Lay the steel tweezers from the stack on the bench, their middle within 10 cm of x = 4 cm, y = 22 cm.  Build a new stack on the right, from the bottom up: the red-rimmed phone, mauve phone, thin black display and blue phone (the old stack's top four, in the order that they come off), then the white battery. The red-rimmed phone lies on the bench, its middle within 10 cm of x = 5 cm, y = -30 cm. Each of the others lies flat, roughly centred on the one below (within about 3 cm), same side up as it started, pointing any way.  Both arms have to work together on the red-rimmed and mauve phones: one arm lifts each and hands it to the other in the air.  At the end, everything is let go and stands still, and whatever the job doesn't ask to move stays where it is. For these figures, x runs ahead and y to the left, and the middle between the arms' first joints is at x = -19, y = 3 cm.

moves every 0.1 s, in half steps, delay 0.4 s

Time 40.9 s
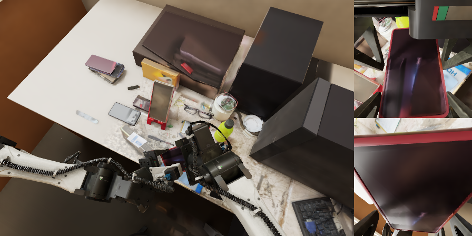C567 R503657281465590525532537413094 L493657278569554548531538413086

R497498503501500502460
R497498503501500502460
R497498503
R497498503
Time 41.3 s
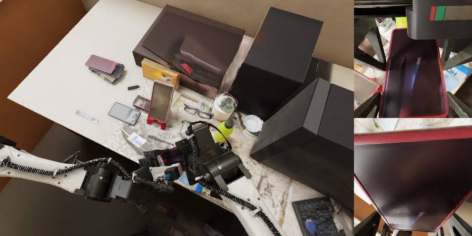C567 R503658281465590525532536413090 L493657278569554548531538413086

R497498503
R497498503
R499498503
R499498503
R499498503
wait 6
L500500500500500500514
L500500500500500500509
L500500500500500500508
hold
R503498503
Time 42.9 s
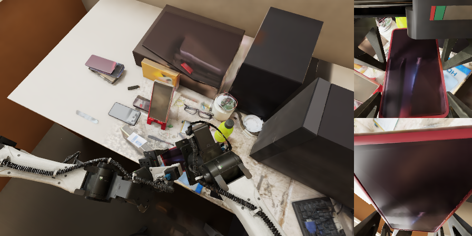C567 R503658281465590525532536413090 L493657278569554548531538413086

R504498500
R510508507 L485490492
R514520516 L470480483
R520530519 L446476492
